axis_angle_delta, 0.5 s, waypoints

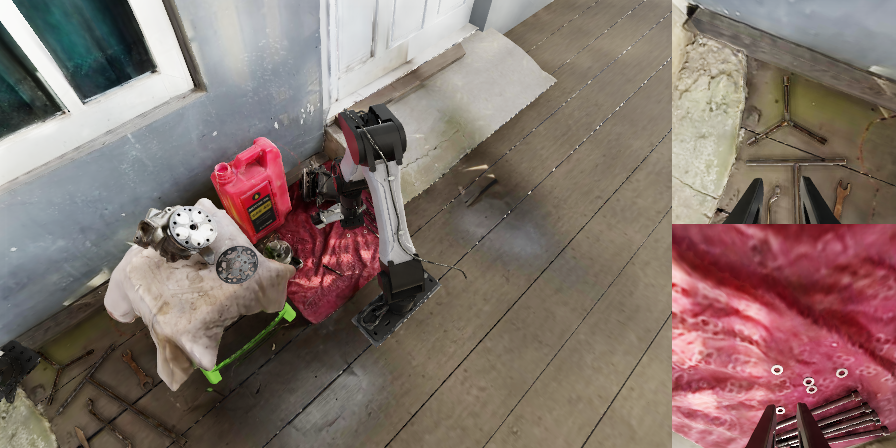R 294 -428 50, 3 -3 -100, 87 -49 4, 17. L 449 408 181, 45 17 -88, 35 -94 -1, 29. Camera -120 -17 1014, 39 -34 -85, -66 -75 -1

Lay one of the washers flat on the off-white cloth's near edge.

right position: -0.7 0.3 -0.5; rotation: 0.67 0.74 -0.07 1.9; gripper: 1.6
left position: -0.1 0.0 0.0; rotation: -0.19 0.98 0.01 0.2; gripper: 3.0
